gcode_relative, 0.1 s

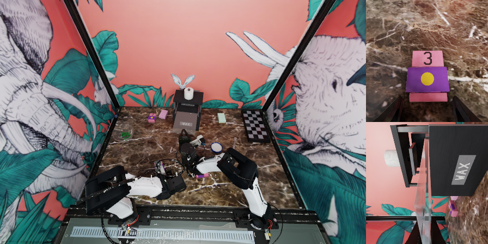R 409 53 150, 99 10 -1, -1 -1 -100, 8. L 207 178 20, 71 26 -65, 35 -94 1, 69. Camera -115 53 863, 64 1 -77, 2 -100 1

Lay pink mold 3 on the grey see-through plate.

T1 G91 G1 X0.0 Y0.0 Z0.0 A0.0 B0.0 C0.0 S0.0
T2 G91 G1 X0.2 Y-0.5 Z0.7 A-0.2 B-0.1 C0.0 S69.6
